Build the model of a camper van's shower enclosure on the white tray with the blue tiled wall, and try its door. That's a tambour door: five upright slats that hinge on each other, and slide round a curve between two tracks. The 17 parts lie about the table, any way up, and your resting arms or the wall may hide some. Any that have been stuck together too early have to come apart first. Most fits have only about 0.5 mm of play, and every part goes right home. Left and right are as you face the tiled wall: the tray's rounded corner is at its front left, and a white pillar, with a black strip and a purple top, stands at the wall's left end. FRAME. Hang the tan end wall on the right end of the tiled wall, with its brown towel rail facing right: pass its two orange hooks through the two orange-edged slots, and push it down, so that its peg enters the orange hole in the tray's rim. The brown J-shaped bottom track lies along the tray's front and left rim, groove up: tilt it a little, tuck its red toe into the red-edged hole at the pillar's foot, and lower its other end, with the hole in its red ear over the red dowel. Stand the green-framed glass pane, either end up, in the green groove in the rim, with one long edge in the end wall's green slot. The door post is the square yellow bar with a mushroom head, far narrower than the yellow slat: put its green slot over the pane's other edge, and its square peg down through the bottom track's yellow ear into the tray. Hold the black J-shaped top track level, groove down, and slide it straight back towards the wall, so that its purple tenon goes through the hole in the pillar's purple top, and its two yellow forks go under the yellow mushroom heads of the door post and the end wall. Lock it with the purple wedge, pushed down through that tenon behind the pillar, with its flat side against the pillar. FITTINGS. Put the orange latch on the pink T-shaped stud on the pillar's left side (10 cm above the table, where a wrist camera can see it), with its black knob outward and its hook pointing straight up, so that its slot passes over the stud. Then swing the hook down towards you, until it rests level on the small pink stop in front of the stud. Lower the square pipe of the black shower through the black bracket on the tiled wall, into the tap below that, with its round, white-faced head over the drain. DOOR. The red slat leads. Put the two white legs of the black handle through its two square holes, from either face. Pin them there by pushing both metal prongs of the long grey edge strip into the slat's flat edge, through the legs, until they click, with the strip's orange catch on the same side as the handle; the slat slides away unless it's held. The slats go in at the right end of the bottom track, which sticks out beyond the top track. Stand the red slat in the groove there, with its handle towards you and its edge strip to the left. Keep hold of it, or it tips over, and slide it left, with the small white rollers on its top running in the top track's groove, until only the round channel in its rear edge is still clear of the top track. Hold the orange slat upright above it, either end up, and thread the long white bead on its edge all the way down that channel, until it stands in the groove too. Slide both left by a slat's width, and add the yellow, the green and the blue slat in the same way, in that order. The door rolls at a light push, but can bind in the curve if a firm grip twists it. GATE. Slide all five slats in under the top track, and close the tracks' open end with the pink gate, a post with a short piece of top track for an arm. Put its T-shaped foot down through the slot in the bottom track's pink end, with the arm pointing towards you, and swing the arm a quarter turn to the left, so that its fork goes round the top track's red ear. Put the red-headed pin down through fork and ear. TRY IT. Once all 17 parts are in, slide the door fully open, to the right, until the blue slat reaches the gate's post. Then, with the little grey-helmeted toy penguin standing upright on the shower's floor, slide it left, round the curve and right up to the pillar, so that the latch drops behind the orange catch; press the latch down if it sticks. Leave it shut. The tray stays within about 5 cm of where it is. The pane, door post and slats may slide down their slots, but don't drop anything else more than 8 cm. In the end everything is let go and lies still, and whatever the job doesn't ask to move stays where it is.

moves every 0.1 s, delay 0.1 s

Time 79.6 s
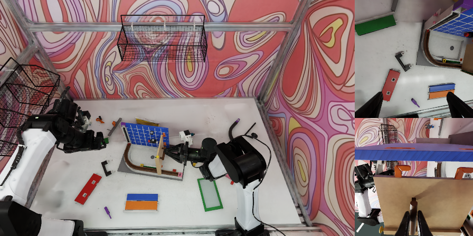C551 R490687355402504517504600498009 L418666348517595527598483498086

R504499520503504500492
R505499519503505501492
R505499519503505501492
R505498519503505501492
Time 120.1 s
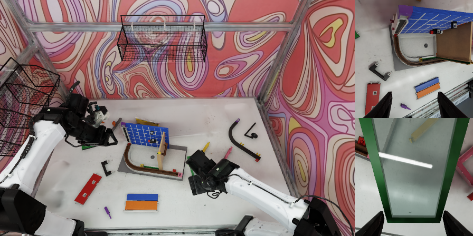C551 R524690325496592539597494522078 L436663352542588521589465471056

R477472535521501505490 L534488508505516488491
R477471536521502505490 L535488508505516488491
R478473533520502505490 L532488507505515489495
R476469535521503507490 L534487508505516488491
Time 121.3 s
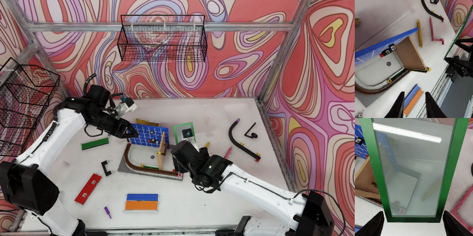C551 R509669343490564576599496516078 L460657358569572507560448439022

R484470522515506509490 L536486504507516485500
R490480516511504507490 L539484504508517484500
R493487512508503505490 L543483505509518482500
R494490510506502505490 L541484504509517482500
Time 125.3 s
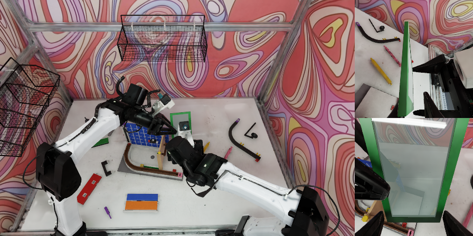C551 R505662348489553584599502511078 L496651358590542487511450414022

L498508502498496504500
L497507502498497504479
L498505501499497503479
L498504500499498502494
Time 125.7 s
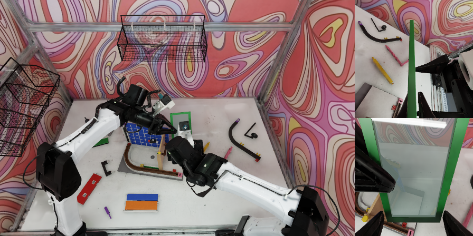C551 R505662348490553584599502511078 L496653358589543488514449415004

L498503499
L498502499
R500498502 L498501500
R500498502 L498501500
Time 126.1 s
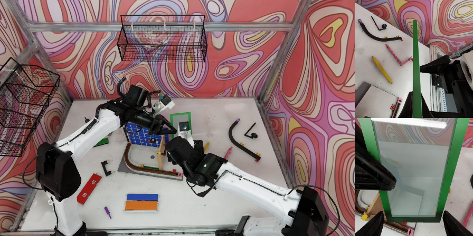C551 R505662348489553584599502511078 L496653358589543488514448416004

R500498502 L498501500
R500498502
R500498502
R500498501
R500498501
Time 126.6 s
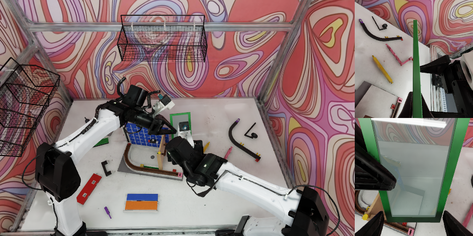C551 R504662348489553584599502512078 L496653358589544489515449415004

hold
hold
hold
R500499501501500500514
R500499501501500500509
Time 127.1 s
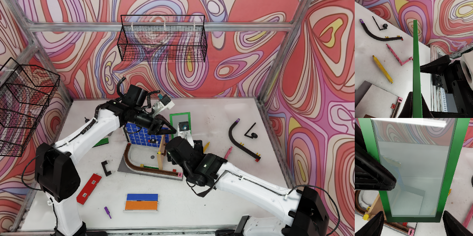C551 R504662348489552584599503512081 L496654358589545489516450415004

R500499501501500500508
R501502499 L502496499
R502506497498499498500 L504492500499501496497
R502507497497499498500 L504492500499501496497
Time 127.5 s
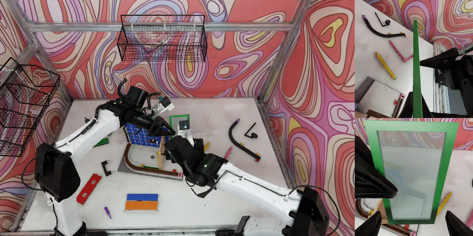C551 R504660348488550586599504511085 L495656358587548490517451415004

R503501489497499498500 L504492500499501496497
R504497481497499498500 L503492500499501496497
R507489473 L503493500499501497497
R507483467 L502494500
R508489476 L502496501
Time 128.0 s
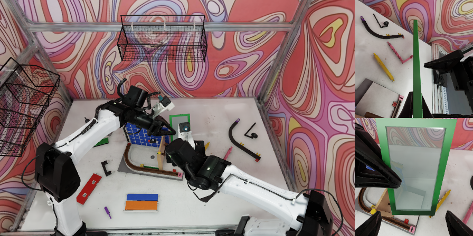C551 R504655341485550585599504515085 L495654358588545489515449415004

R509499487498503498500 L501497502
R508508495497504496500 L501499502
R505510497497502496500
R503509497497501497500 L501503501
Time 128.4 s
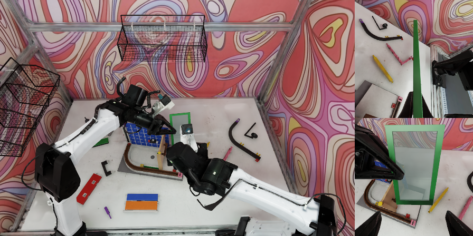C551 R506654339487550585599504512085 L496653358589544489514450415004

R502508498498501498500 L500503501
R501507498 L500503501
R500506499 L500503501
R500505499 L500503500
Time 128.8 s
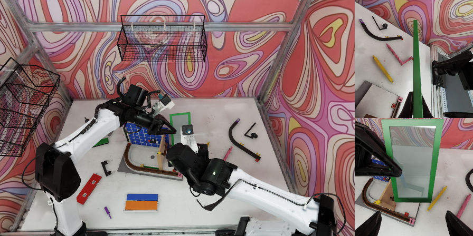C551 R506654339488551585599503512085 L496653358589545489515449415004

R500504500
R500502500
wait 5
R509503502496499497500 L487500504505500500497
R518504505492499495500 L475500507509500499497
